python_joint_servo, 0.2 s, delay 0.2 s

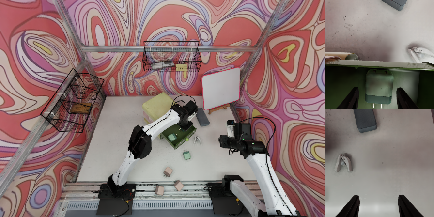R joints -2 49 47 -55 1 1, 228 -310 166, 55 -2 -83, -4 -100 -1, 51. L joints -49 132 128 -65 -3 1, 353 -95 128, 28 -23 -93, -75 -66 -6, 51. Camera -129 53 883, 64 0 -77, -1 -100 0
right.servo_j([-0.038, 0.849, 0.817, -0.962, 0.024, 0.013])
right.gripper.move(0.051)
left.servo_j([-0.858, 2.310, 2.237, -1.130, -0.054, 0.011])
left.gripper.move(0.051)

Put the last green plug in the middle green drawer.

right.gripper.move(0.050)
left.servo_j([-0.959, 2.248, 2.436, -1.365, -0.170, -0.288])
left.gripper.move(0.050)
